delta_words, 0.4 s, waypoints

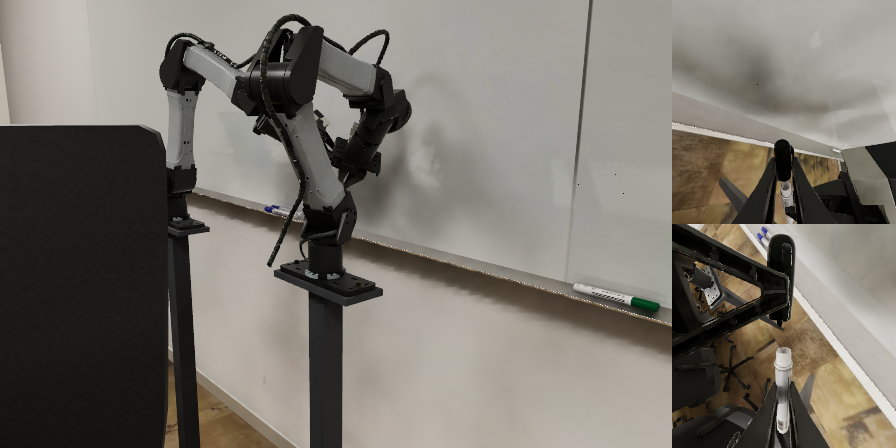R 13 184 1212, -37 76 53, 93 36 12, 13. L 5 143 1287, 83 50 26, 56 -68 -48, 18. Camera 330, 0 22 98, 100 0 0

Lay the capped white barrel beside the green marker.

R left 4 down 6 near 2 tipnear 1 cw 1 tipleft 3 close 13 L down 12 near 8 cw 1 tipleft 1 close 18
